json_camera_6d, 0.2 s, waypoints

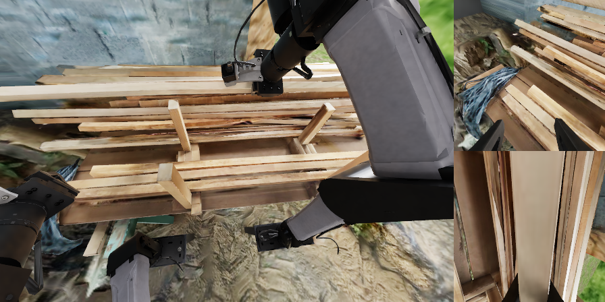R 82 -188 384, -22 -1 98, -9 -99 -3, 20. L -379 72 253, -67 -30 68, 68 -62 39, 56. Camera 551, 5 -51 -86
{"right": {"position": [0.082, -0.188, 0.384], "rotation": [-0.971, 0.099, -0.219, -0.094, -0.995, -0.035], "gripper": 0.020}, "left": {"position": [-0.379, 0.072, 0.253], "rotation": [-0.306, -0.721, -0.622, 0.676, -0.624, 0.391], "gripper": 0.056}}

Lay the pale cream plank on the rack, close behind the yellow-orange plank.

{"right": {"position": [0.103, -0.166, 0.347], "rotation": [-0.972, 0.072, -0.223, -0.058, -0.996, -0.070], "gripper": 0.000}, "left": {"position": [-0.380, 0.079, 0.258], "rotation": [-0.277, -0.740, -0.613, 0.714, -0.585, 0.385], "gripper": 0.056}}
